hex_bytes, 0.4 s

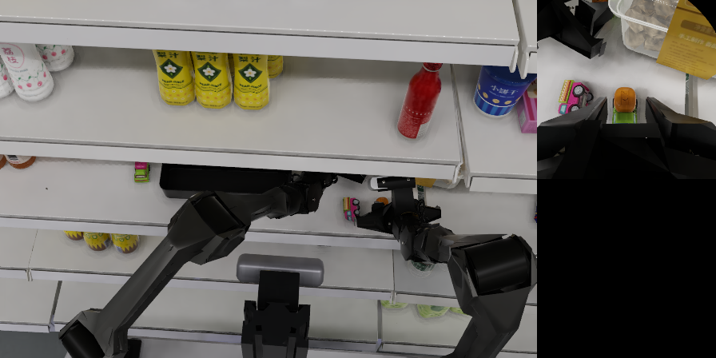R 237 1187 584, -9 74 67, 99 0 13, 37. L 164 1211 749, 48 37 79, -83 -9 55, 57. Camera 1248, 0 88 48, 100 0 0

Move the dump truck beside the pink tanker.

80080080080080080094081C7E29167F98098034FE
